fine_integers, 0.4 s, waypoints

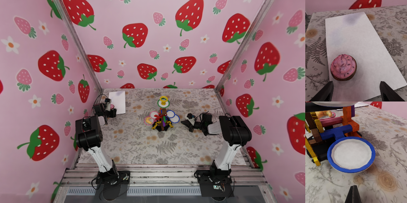R 361 -171 32, 42 82 -38, 89 -45 2, 0. L 474 400 58, 81 -10 -57, -13 -99 -2, 71. Camera -118 62 886, 63 0 -78, -1 -100 -1
36143,-17077,3234,-18805,-11722,-12800,0,47434,40019,5807,27379,-1984,14314,7075

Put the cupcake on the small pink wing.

36116,-17054,3217,-18781,-11733,-12790,0,48551,41677,5569,27237,-241,15704,7084
